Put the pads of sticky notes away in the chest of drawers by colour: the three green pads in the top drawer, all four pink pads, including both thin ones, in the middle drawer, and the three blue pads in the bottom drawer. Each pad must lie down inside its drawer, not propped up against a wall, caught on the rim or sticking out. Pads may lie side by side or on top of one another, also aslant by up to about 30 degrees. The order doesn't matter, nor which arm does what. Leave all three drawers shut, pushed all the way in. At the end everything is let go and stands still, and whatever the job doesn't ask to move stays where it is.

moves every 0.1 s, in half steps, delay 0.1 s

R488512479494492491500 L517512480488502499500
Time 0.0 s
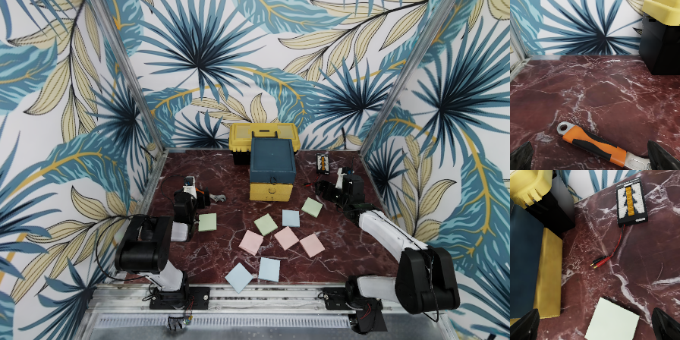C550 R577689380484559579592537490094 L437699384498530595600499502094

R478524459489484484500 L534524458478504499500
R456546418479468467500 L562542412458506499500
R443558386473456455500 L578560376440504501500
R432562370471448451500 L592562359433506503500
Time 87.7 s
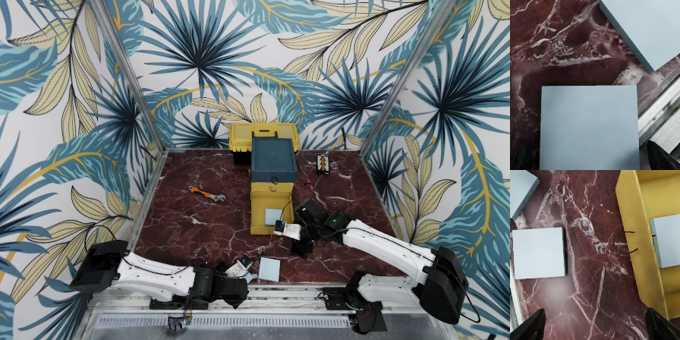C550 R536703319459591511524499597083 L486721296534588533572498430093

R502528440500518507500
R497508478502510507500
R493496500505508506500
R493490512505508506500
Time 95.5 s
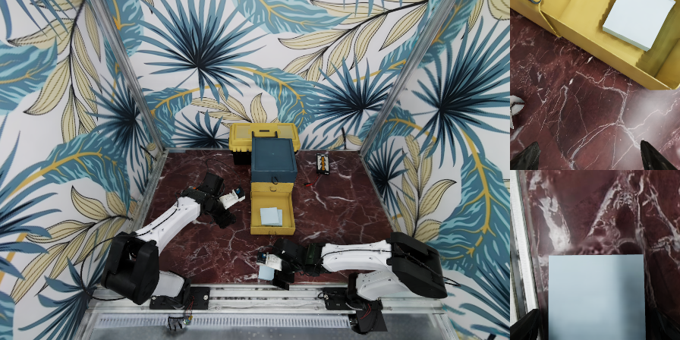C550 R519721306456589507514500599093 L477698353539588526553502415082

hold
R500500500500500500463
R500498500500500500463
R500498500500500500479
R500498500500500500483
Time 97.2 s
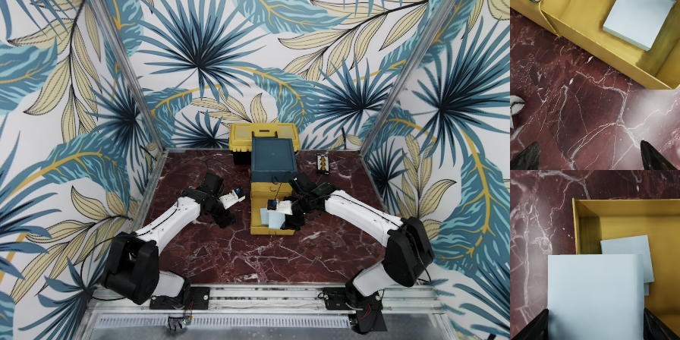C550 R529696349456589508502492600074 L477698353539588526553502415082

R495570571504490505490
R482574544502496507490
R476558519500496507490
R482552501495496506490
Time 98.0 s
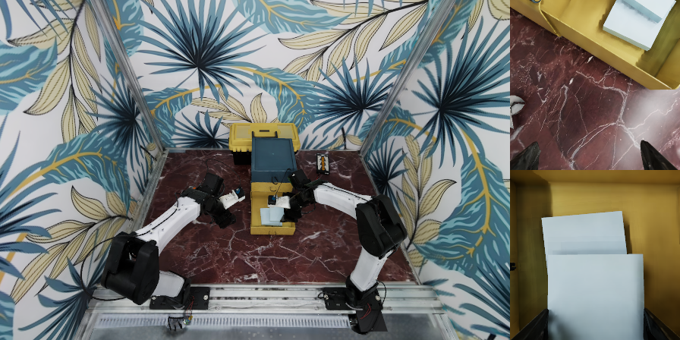C550 R531712362457590508501492600074 L477698353539588526553502415082

R486504492495496506490
R486504492494496505490
R489504492495496504490
R492502494
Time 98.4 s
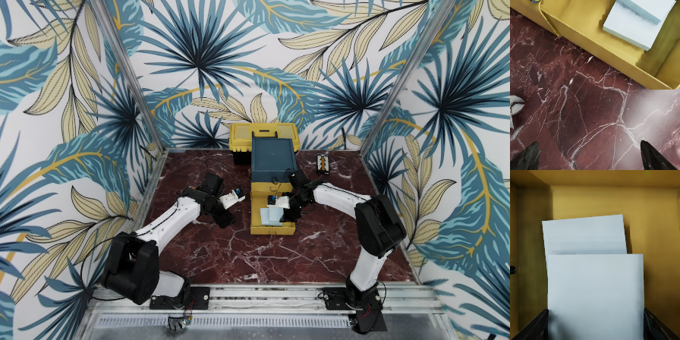C550 R530713362456590506500493600074 L477698353539588526553502415082

R494496498
R497496500
hold
hold
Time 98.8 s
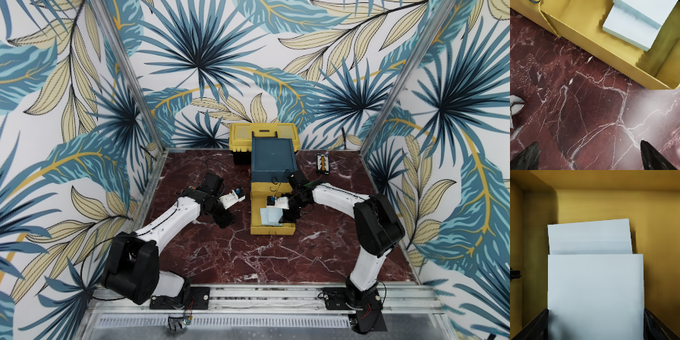C550 R529713361455589505499494600074 L477698353539588526553501415082

hold
hold
hold
hold
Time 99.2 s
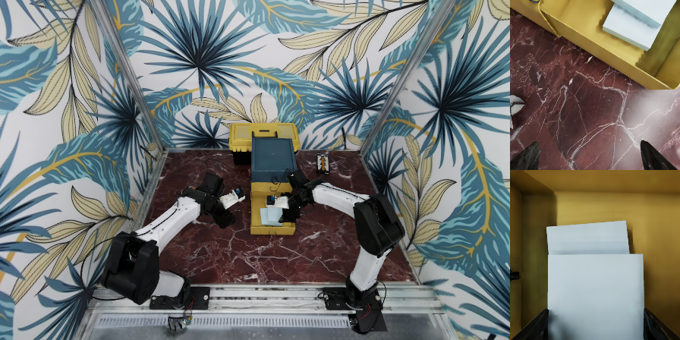C550 R529713361455589505499494600074 L477698353539588526553501415082

hold
hold
hold
R502500501500500500514
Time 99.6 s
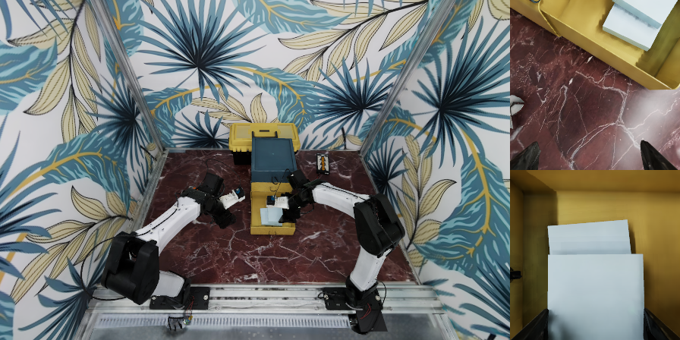C550 R529713361455589505499494600074 L477698353539588526553501415082

R502500501500500500509
R509476494498502499507
R517452487496502499500
R523410479495522506500
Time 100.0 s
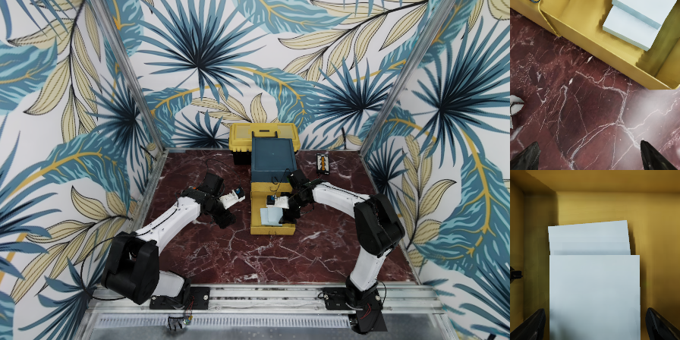C550 R529712361455589504499495600083 L477698353539588526553501415082

R525372476495542516500
R525356466503574532500
R527368460508600546500
R528416451514614552500
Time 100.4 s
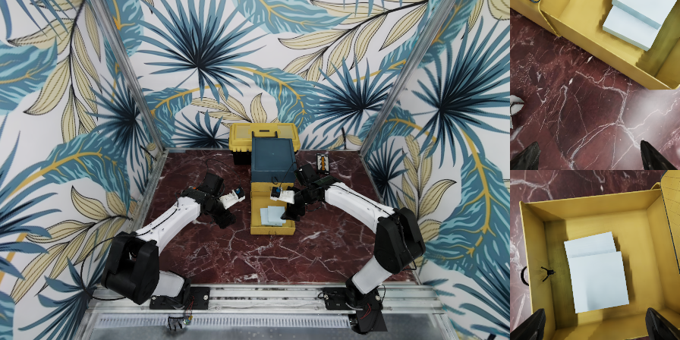C550 R532694357449585515519494598083 L477698353539588526553501415082

R520442465522620554500
R511464478534618555500
R510470490543620556500
R506478495547612557500
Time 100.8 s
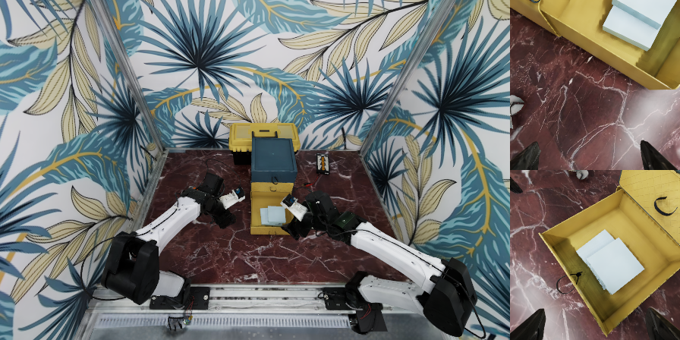C550 R533689341448572546561494579083 L477698353539588526553501415082

R506480499549606558500
R500494500549600561500
R494508495548596563500
R482532491542580554500
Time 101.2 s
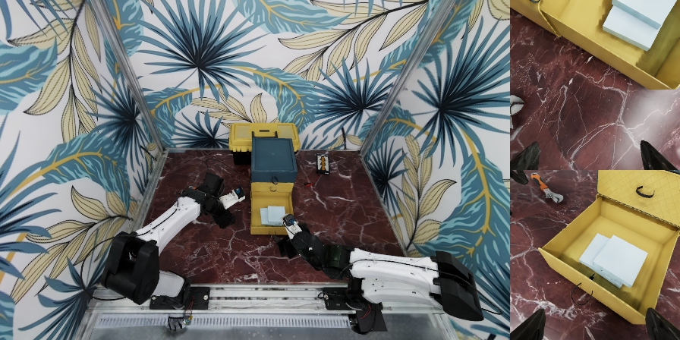C550 R528696332459554573585494552083 L477698353539588526553501415082

R476542489540566547500
R472528514530540534500
R467514535521518523500
R469482569515506521500
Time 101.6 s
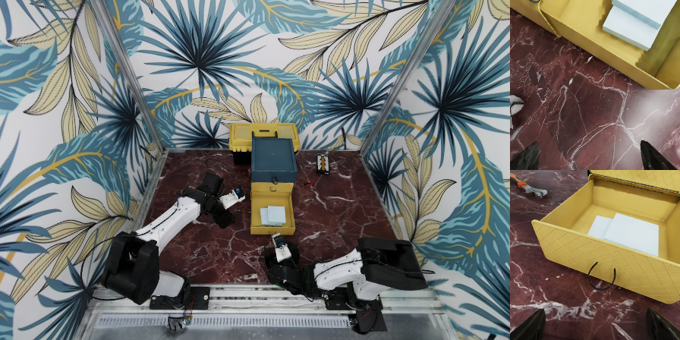C550 R522712327472543586593490535083 L477698353539588526553501415082

R475470591513502517500
R490472612511508513500
R496480624509516512500
R502486636508526509500
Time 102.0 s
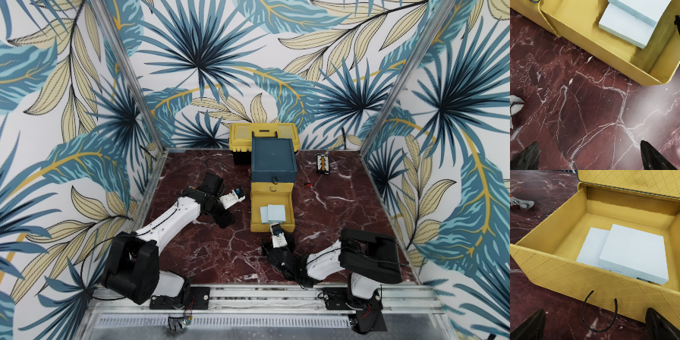C550 R520713341475541588595493530083 L477698353539588526553501415082

R508490640507532508500
R513492641508532506500
R516496641506534505500
R517498622506528502500
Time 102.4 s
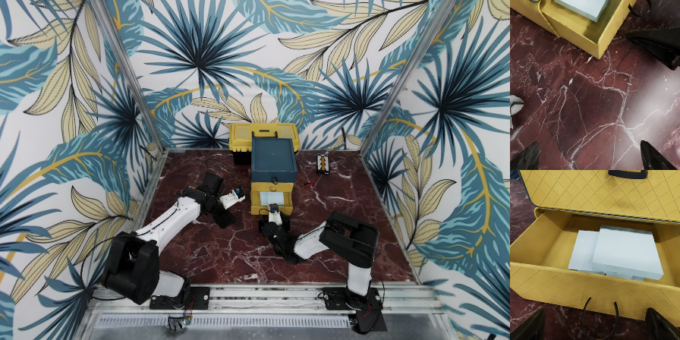C550 R520714363488540591599495515083 L477698353539588526553501415082

R515498605506524502500
R518496573504516501500
R518496553504512501500
R517496530504510501500
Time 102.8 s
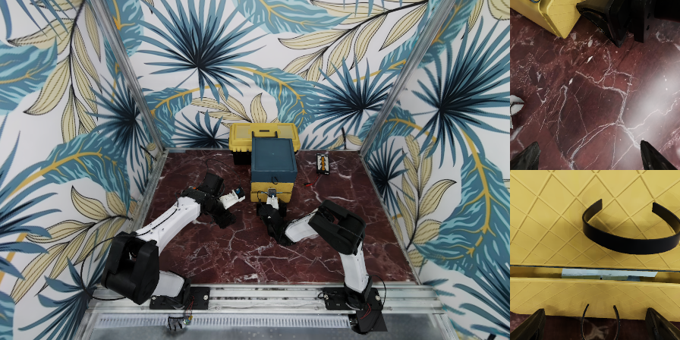C550 R520714379497538592600497505083 L477698353539588526553501415082

R516496519506508499500
R514496511506506499500
R516492509506506499500
R516490509506508502500
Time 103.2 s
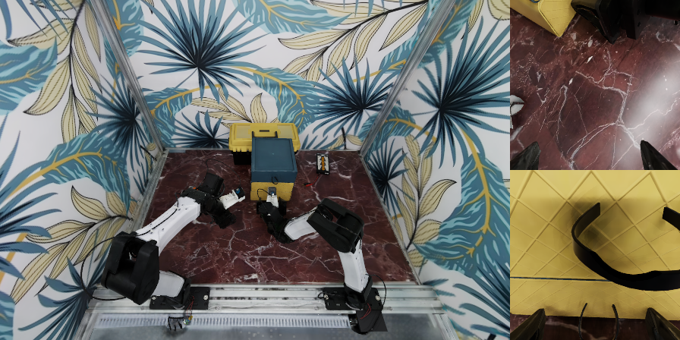C550 R520715381498539592600496504083 L477698353539588526553501415082

R516490509506508502500
R516490509506508502500
R516490509506508502500
R516490509506506502500
R514490508504506501500
R509494504
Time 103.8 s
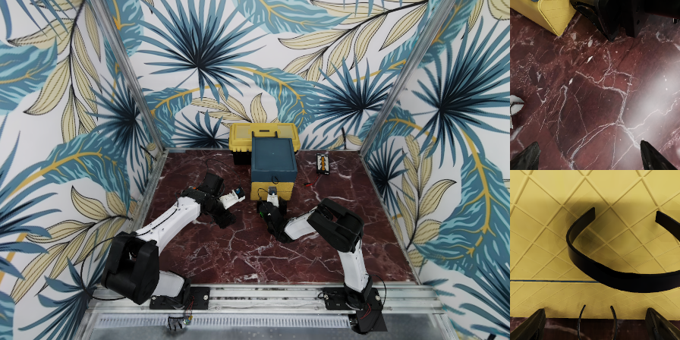C550 R521715382499538593600497503083 L477698353539588526553501415082

R504496501
R504496501
R509492477502504501500
R514488451503506502500
R516482410502508504500
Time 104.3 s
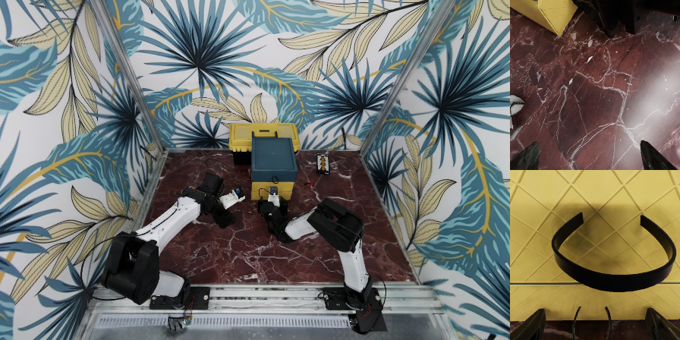C550 R525715381503536593600495499083 L477698353539588526553501415082

R511468381502506507500
R485462385501496508500
R478474405498488503500
R486494445493490500500
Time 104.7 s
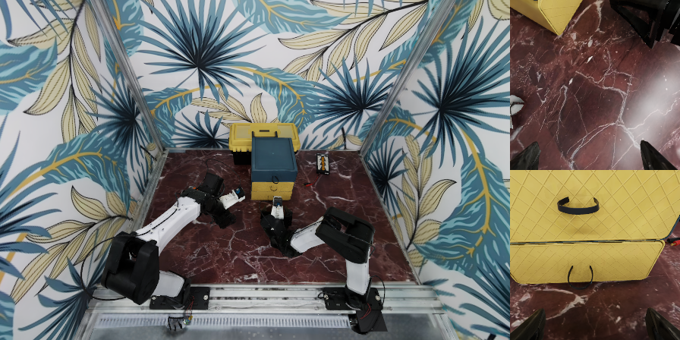C550 R525710367503533594600497498083 L477698353539588526553501415082

R493506465491492496500
R495508479492494497500
R494506481492494497500
R493504480494494498500
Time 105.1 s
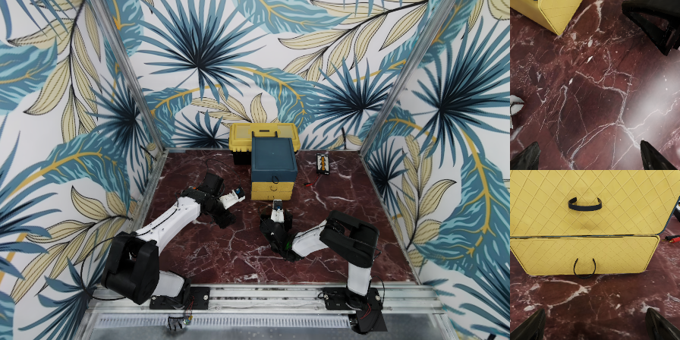C550 R525710364502534594600497499083 L477698353539588526553501415082

R491504481494494498500
R492504484494494498500
R494506488494494498500
R498506493497496498500
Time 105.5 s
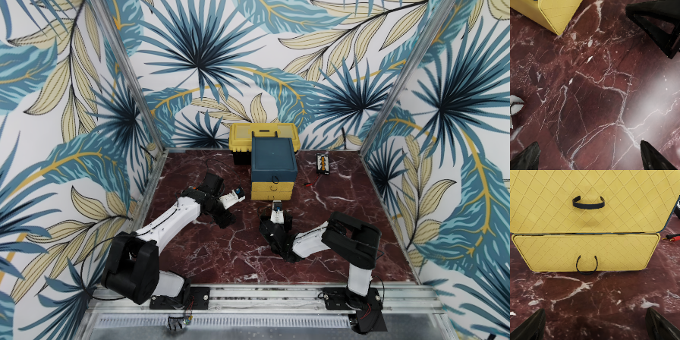C550 R524709362501535594600497500083 L477698353539588526553501415082

R496506495
R494504498
R496502499
hold
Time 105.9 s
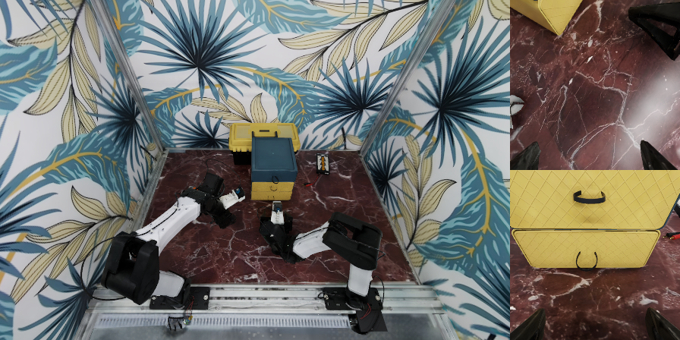C550 R524710361500536593600496501083 L477698353539588526553501415082

hold
hold
hold
hold
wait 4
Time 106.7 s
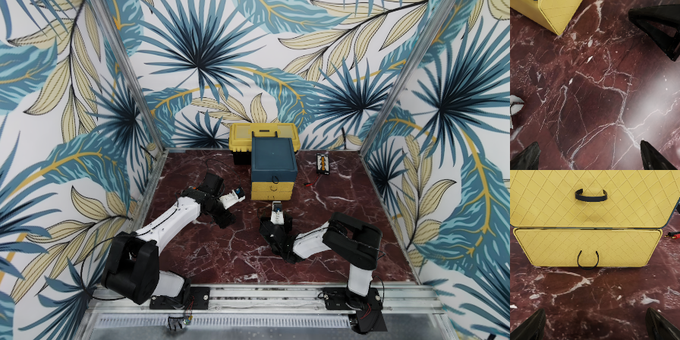C550 R524710361499536593600496502083 L477698353539588526553501415082

hold
hold
hold
hold
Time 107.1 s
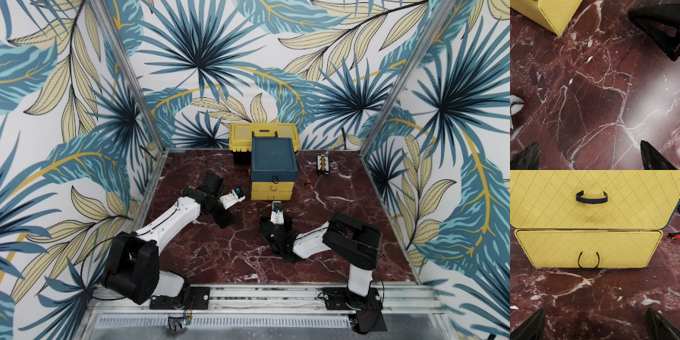C550 R524710361499536593600497502083 L477698353539588526553501415082

hold
hold
hold
hold
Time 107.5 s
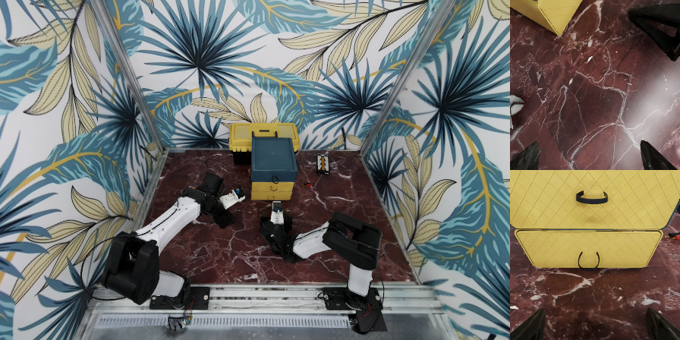C550 R524710361499536593600497502083 L477698353539588526553501415082

done
